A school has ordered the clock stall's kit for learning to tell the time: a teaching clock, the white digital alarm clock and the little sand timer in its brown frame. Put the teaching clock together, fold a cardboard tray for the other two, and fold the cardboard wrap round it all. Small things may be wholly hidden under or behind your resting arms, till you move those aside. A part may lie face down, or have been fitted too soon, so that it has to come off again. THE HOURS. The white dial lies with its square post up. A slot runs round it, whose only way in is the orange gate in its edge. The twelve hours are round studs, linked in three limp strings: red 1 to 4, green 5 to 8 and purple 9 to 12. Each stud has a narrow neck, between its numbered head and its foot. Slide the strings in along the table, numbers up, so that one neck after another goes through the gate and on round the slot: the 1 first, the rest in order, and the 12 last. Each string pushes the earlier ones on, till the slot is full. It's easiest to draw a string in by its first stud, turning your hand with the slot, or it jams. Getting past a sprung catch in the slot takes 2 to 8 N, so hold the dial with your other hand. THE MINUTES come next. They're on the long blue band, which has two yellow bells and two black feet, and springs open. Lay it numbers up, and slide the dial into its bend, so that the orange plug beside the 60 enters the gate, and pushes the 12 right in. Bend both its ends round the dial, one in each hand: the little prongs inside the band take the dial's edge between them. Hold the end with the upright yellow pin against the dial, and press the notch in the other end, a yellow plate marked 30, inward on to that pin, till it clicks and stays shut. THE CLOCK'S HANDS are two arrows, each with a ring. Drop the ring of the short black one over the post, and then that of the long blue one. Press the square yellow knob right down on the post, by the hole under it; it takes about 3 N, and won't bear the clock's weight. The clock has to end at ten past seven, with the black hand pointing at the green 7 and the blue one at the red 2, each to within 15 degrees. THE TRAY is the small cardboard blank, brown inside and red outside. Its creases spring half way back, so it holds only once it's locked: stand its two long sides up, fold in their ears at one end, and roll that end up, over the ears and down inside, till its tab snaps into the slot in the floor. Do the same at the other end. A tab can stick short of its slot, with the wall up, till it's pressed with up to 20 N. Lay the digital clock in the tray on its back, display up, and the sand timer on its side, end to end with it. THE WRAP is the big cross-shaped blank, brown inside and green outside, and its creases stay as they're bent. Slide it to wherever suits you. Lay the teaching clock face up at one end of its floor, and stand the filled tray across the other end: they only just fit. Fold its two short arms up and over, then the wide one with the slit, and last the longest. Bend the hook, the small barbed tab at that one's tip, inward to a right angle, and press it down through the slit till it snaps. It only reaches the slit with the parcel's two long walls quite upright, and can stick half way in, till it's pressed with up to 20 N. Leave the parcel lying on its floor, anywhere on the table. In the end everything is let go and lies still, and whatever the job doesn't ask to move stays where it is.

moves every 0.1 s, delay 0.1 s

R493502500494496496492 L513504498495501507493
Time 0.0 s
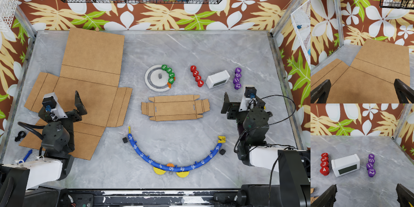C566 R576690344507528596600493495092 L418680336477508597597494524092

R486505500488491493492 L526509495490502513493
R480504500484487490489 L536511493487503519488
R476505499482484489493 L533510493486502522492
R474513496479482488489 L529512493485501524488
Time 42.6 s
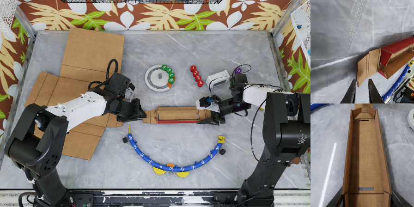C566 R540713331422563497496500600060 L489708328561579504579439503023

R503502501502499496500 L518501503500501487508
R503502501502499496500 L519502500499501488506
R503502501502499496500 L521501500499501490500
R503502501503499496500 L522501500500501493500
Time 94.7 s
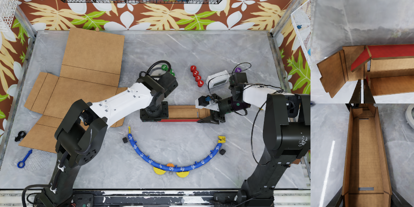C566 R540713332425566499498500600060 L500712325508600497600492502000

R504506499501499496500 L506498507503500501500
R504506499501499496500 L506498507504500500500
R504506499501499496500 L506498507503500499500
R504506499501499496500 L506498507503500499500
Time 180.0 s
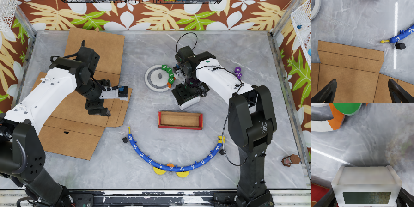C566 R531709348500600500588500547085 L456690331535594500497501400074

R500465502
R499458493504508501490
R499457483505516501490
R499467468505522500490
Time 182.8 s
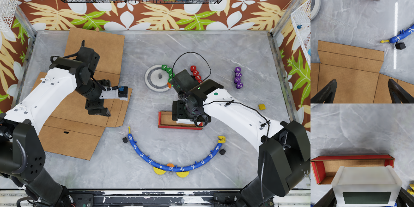C566 R529698325501599517600500494085 L456690331535594500497501400074

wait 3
R500504502
R499508504499499501490
R499512504
R500515502
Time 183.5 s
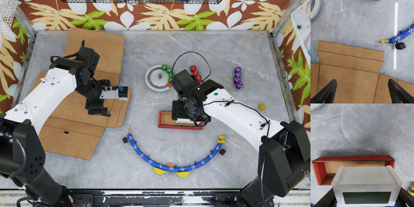C566 R528698325500598518600501494085 L456690331535594500497501400074

R500517500
R500517499
R500514498
R500512496
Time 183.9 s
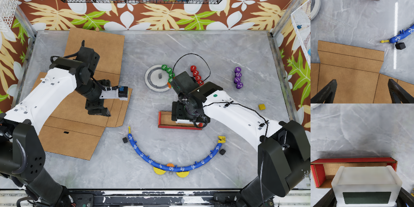C566 R529700325500598519600501494085 L456690331535594500497501400074

R501511495
R501509495
R502509497
R502510499
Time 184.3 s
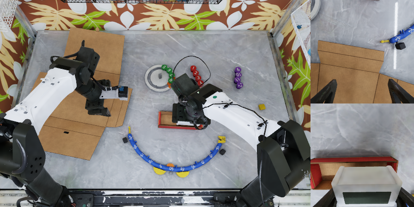C566 R529702324501598518600500494085 L456690331535594500497501400074

R502511500
R503512500
R502511501
R502511501
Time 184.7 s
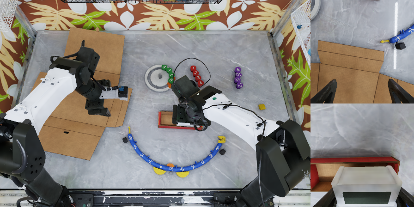C566 R530704323501598518600500495085 L456690331535594500497501400074

R503511502
R503511501
R503510500
R501508500
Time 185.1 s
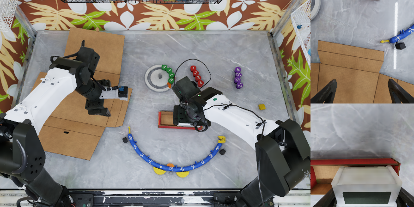C566 R530705324500598518600501495085 L456690331535594500497501400074

R501507500
R501507500
R501507499
R500507499
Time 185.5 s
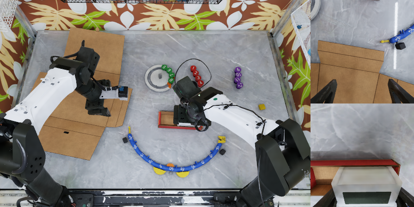C566 R531706324500598517600501495085 L456690331535594500497501400074

R500505499
R500502499
hold
hold
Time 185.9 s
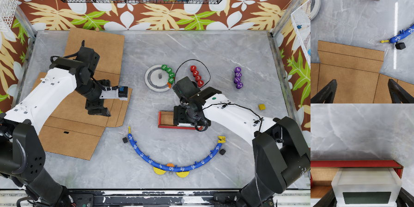C566 R530707324500599516600501496085 L456690331535594500497501400074

hold
R500499500
hold
R500499500500500500514
R500499500500500500509
R500499500500500500509
hold
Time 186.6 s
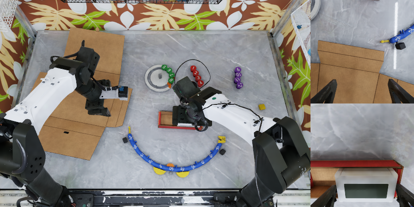C566 R530707324500599516600501496092 L456690331535594500497501400074

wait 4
R500492500
R500485500
R499474501
R499465502
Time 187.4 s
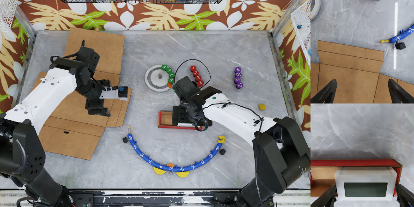C566 R531705324501599515600500496093 L456690331535594500497501400074

R499461501
R500461499
R513473492500507496500
R526484485499514492500
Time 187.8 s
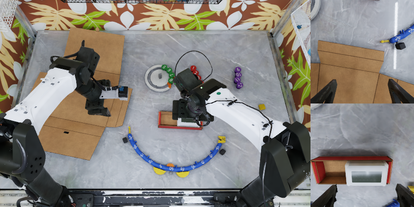C566 R530695325500599517600501495093 L456690331535594500497501400074

R537492481498520488494
R543495480499524486494
R546497479500525484492
R546497478501525483500
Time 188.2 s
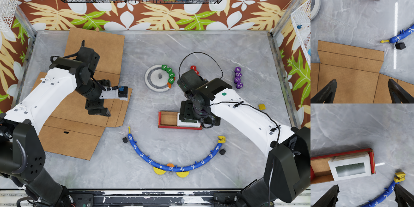C566 R540694320513598512597490476085 L456690331535594500497501400074

R546496479503525483494
R546495480504525483500
R547495480506525482495
R547494480506525482500
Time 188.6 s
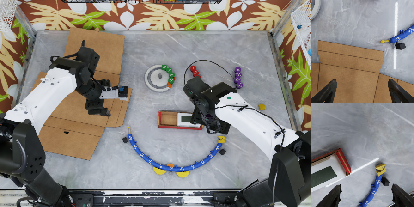C566 R552695314530595509586477455078 L456690331535594500497501400074

R547494480507524481494
R547493480508524481500
R547493480509523480494
R547493480510522480500
